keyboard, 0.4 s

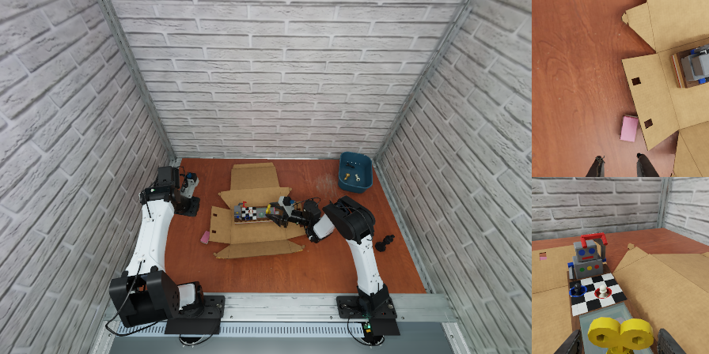R 29 832 487, -95 7 31, 31 2 95, 56. L -264 699 418, 8 91 41, 98 0 -18, 22. Camera 901, 1 78 63, 100 -1 0

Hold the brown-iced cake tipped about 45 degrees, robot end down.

R> d1 r24 L> a2 f32 w10 k6 q1 l16 x1
